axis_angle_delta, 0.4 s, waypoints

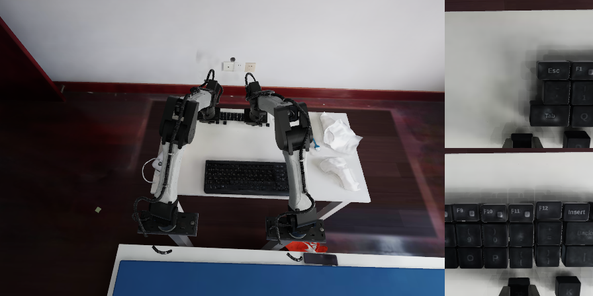R 485 -90 20, 25 0 -97, 0 -100 0, 13. L 488 119 16, 24 1 -97, -1 -100 -1, 14. Camera -198 30 952, 50 2 -87, 5 -100 1

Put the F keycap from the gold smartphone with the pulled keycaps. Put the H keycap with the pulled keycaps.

right gripper: 2.9
left position: -0.1 0.1 0.1; rotation: 0.09 0.88 0.47 0.1; gripper: 2.9
